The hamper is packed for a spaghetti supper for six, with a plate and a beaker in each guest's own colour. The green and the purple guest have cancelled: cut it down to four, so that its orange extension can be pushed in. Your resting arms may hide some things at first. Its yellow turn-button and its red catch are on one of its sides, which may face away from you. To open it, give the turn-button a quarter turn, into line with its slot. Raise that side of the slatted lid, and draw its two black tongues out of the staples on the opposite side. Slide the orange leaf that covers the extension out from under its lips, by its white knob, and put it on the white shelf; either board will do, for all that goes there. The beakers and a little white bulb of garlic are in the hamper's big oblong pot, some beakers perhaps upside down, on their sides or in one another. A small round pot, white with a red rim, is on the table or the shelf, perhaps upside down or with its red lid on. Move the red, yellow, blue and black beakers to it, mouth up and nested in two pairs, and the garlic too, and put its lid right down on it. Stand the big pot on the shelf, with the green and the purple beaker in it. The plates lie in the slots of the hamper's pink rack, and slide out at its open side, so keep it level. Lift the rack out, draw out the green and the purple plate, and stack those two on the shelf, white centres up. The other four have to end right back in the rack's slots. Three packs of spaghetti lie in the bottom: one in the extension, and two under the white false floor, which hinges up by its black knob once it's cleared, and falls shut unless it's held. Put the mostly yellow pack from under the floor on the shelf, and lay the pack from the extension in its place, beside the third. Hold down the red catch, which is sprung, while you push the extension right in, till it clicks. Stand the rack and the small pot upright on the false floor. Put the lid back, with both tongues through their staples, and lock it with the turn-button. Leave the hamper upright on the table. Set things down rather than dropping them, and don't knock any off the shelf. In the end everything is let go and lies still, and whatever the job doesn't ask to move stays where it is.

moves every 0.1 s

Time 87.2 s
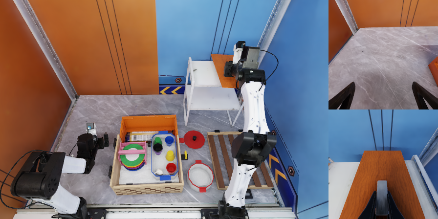C549 R577627433500546589600504497016 L405703389485541590599510512097

R511486513508499498490
R510484513508499497490
R511484514508499497490
R513484515509500497490
R515486515508501497490
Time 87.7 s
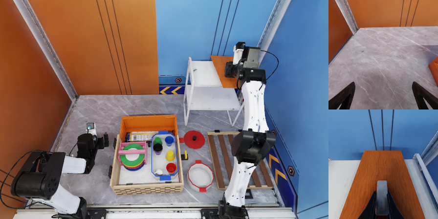C549 R578629434499548588600504499016 L405703389485541590599510512097

R514485514509501497490
R512483513509501497490
R511481512509501497490
R510481511510501497490
R510480511510501498490
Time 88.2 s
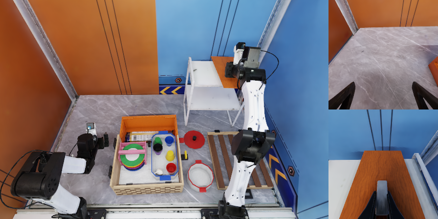C549 R579630434499548587600504499016 L405703389485541590599510512097

R510481511510501498490
R509481511510501498490
R506482510509500498490
R503483508508500498490
R500486505506499498490
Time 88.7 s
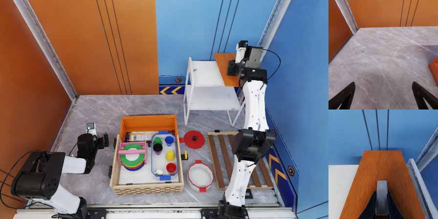C549 R582627437501543590600502498016 L405703389485541590599510512097

R500490503504500499490
R500495501
hold
R500502500
R500503500
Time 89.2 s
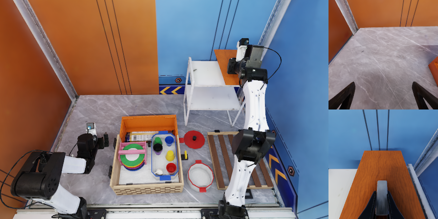C549 R582625437501540592600501498016 L405703389485541590599510512097

R499503500
R499503500
R500502499
R500502499
R501502499
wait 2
R500501501503500499490
R501499503506500499490
R500505502505500499490
R500499497506500499490
R498488493508500498490
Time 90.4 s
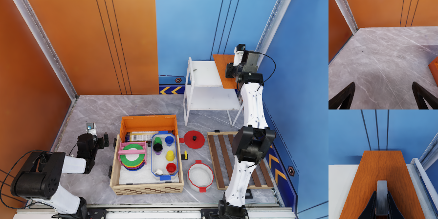C549 R582634440501541591600501498016 L405703389485541590599510512097

R498489491506501499490
R498488492505501499490
R500492493504501499490
R500494492503501499490
R500495492
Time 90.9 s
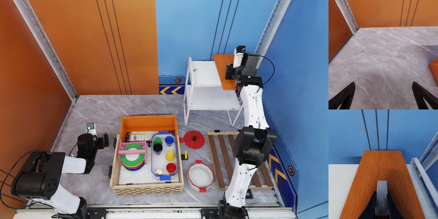C549 R582634440501538592600501498016 L405703389485541590599510512097

R499497491
R499501490499501500490
R499505489
R499508489496501501490
R499509489496501501490
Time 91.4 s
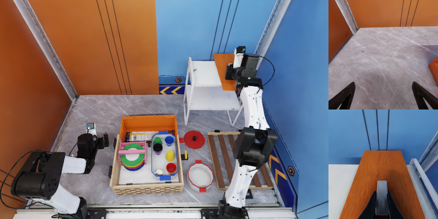C549 R582634439501537593600500498016 L405703389485541590599510512097

R499508490496501501490
R499508490496501501490
R499508490496501501490
R499509490496501501490
R499509490496501501490
R499509492495501501490
R500507495496501501490
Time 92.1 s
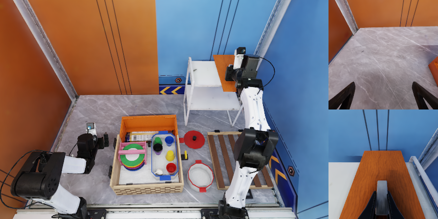C549 R582634438502537593600500498016 L405703389485541590599510512097

R500507497497501501490
R499507497497501501490
R499506498497500501490
R499506499
R499505500
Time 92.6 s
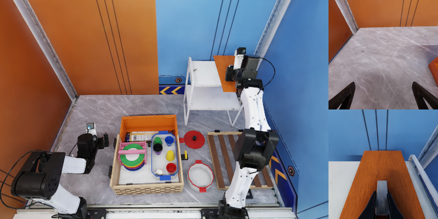C549 R582634437503538592600500497016 L405703389485541590599510512097

R499505500
R499505500
R499505500
R499505500
R499505500
R499504500
R499504500
R499504501
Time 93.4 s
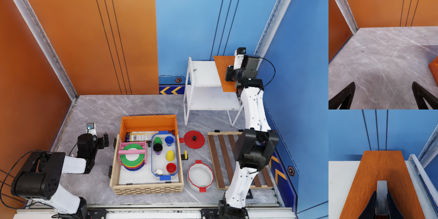C549 R582634437503539592600500497016 L405703389485541590599510512097

R499504501
R499504501
R499505501
R499505502
R499505502499500501521
R499505502499500501521
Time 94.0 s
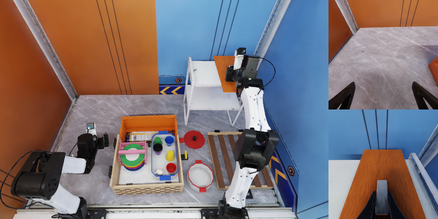C549 R582635436502540591600501497027 L405703389485541590599510512097

R500503502500500500518
R501499503
R502500503
R502499503
R502489497504500499500
R501479492505501499500
R500469480508501498484
R499458469510501498484
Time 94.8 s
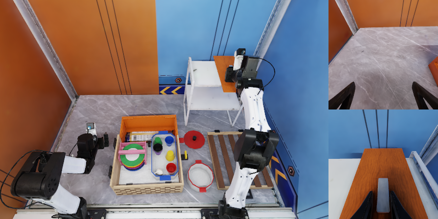C549 R581635435502541591600501497025 L405703389485541590599510512097

R495460456508500498491
R493461451508499497500
R492463454508498497500
R487468456506496496500
R482476459502493495500
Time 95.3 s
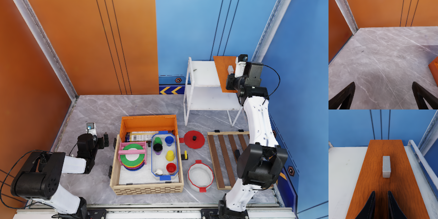C549 R578634421501544590600502498021 L405703389485541590599510512097

R478485459498491494500
R480485467499492494500
R476483465499491493500
R474485462498490493500
R474485462498490494500
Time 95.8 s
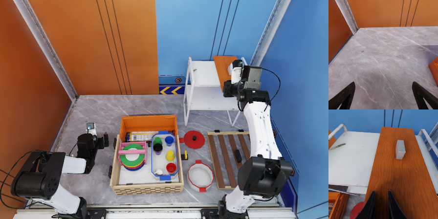C549 R571635409496552585600499506021 L405703389485541590599510512097

R472488460497489494500
R471491459496489494500
R473492463497490495500
R472496462496490495500
R473500462496491495500
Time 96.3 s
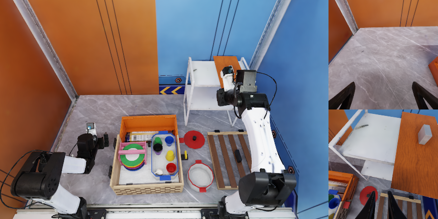C549 R559638395487563577598497519021 L405703389485541590599510512097

R479496469499493495500
R480496469500494494500
R480496470501494494500
R483496475501494494500
R482498475501494494500
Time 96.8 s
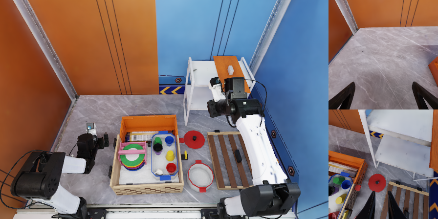C549 R548644384482572567596496529021 L405703389485541590599510512097

R481501476501493494500
R482501477501494495500
R481502477501494495500
R481502477501495496500
R482502479501495497500
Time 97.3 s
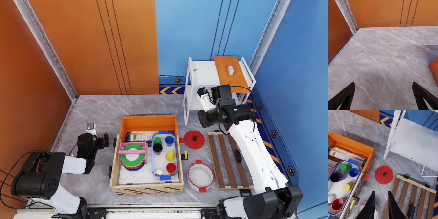C549 R538652375479579558592495540021 L405703389485541590599510512097

R481503478500495498500
R480504479500496498500
R482503480500496498500
R479504480500495499500
R478503481501495500500
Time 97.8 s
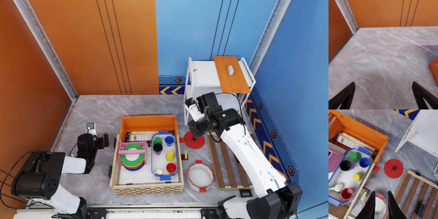C549 R529659367478584549588495548021 L405703389485541590599510512097

R480501483502495501500
R479501483501495501500
R477501484501495502500
R475503482501494501500
R477505483500494501500
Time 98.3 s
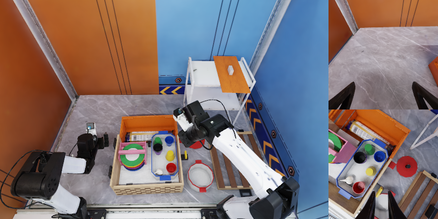C549 R517666357473588539581498559021 L405703389485541590599510512097

R481504486500495500500
R483504489500496500500
R485505490500496500500
R487506491500497499500
R489504493501497500500
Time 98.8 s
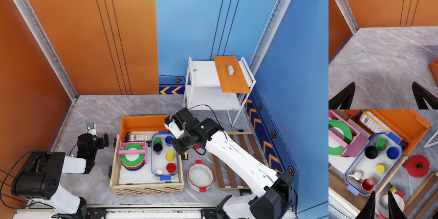C549 R510670351473591532576500565021 L405703389485541590599510512097

R489502494501497500500
R493499498
R494498499
R495498499503499501500
R495497499503499501500
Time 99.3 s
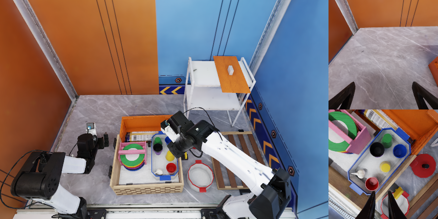C549 R508673348473592528574501567021 L405703389485541590599510512097

R494496500503499502500
R494497500502499502500
R495497501503499502500
R494497500503499501500
R494497500503499502500
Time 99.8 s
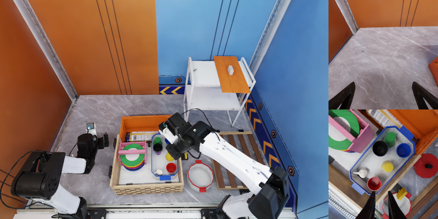C549 R506674347474593526573501568021 L405703389485541590599510512097

R495496501503499502500
R497495503503500502500
R498494504504500502500
R498493504504500502500
R498493503504500502500
R498493503504500502500
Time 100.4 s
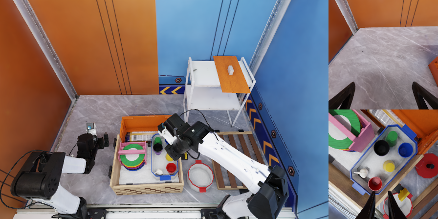C549 R505675346474593525573501569021 L405703389485541590599510512097

R498493504504500503500
R498493504504500503500
R499493503503500502500
R500494502503500502500
R500496501
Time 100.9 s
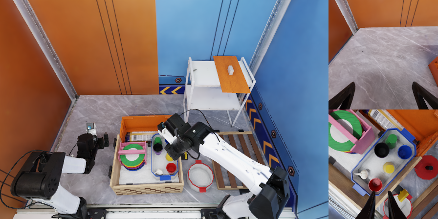C549 R505674347472592528573501569021 L405703389485541590599510512097

R500498501
hold
hold
hold
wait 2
R496502497499493500527
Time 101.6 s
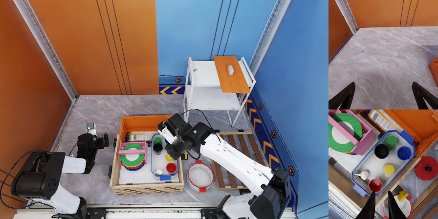C549 R505673347472591529573501569027 L405703389485541590599510512097

R492503494498486501527
R489507492498479500515
R487511491497474500500
R487516491497473500500
R488518491496472499500
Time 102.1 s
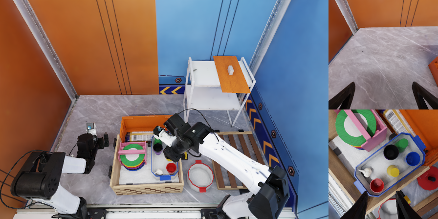C549 R502675345467592521555501584047 L405703389485541590599510512097

R488517490496472500500
R487515491497471500500
R488515490497471501500
R488516489496471500500
R489516488495472500500
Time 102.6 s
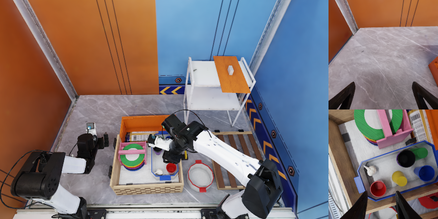C549 R499681343464593508526502597047 L405703389485541590599510512097

R490516487494472499500
R492513487494472500500
R492511486494472500500
R492508487495473500500
R492507489495474500500
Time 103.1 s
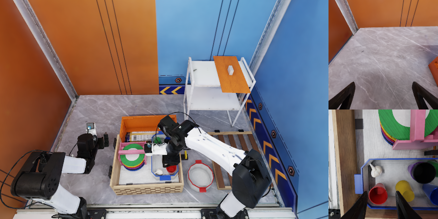C549 R496688341466594494495505600047 L405703389485541590599510512097

R493506489495476500500
R494506490495479499500
R496503490495484500500
R495502490495486500500
R494503489494486500500
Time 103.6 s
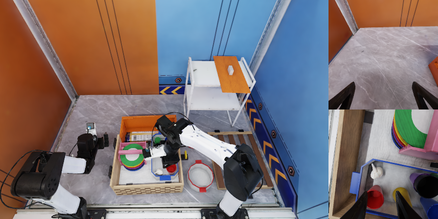C549 R495690341469594488476505597047 L405703389485541590599510512097

R494502490494489500500
R493502489494491500500
R493501490494493500500
R493499491494494500500
R495499491494496500500
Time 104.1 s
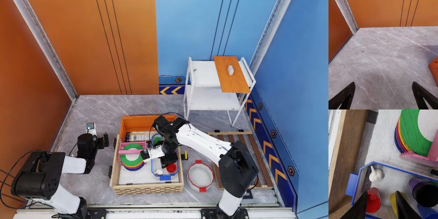C549 R493692342470594486468504595047 L405703389485541590599510512097

R497499490494497500500
R498498489493497500500
R498498489493497500500
R498498489493497500500
R498499491495498500500
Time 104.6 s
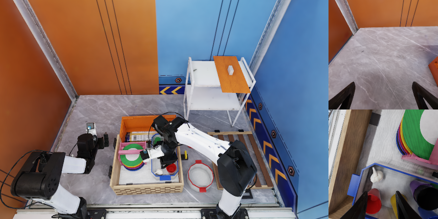C549 R493692341470594483467506594047 L405703389485541590599510512097

R499499493496499500500
R500499495
hold
hold
hold
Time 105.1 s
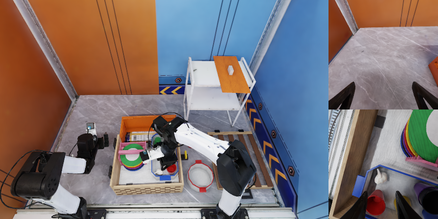C549 R492691339470593479466510593047 L405703389485541590599510512097

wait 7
R499509500499500498500
R498517498496499496500
R498523496495499494500
R498524496495498494500
R498520496496499495500
R499517497497499496500
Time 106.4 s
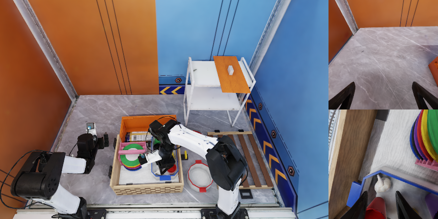C549 R491699337477593472464519592047 L405703389485541590599510512097

R500512498498500497500
R500510498498500497500
R501510498498500497500
R501510498498500497500
R501510498498500497500
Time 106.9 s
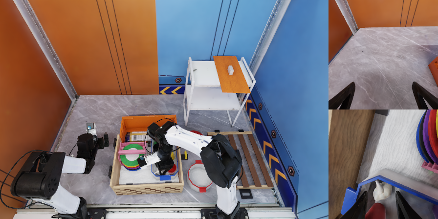C549 R491703336480593469464523591047 L405703389485541590599510512097

R500509498498500497500
R500507498
R500507498
R501507498499500498500
R501506499
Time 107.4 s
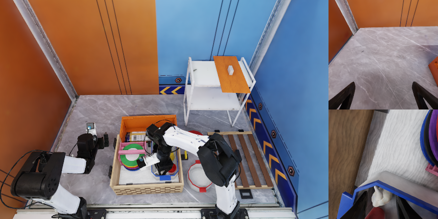C549 R491705336482593467464524590047 L405703389485541590599510512097

R502505498
R502504499
R502502499
R502502499
R502502499
R502502499
R502502499
R502502499
R502502499
R502502499
R502502499
R502502499
R502502499499500499495
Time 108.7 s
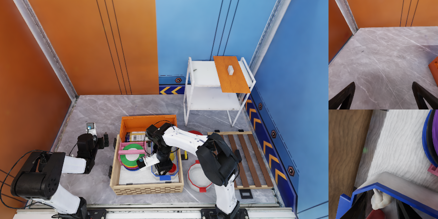C549 R491706335482593467464525590046 L405703389485541590599510512097

R502502499500500499495
R502501499500500499495
R502501499500500499495
R502501499500500499495
R501501499500500499495
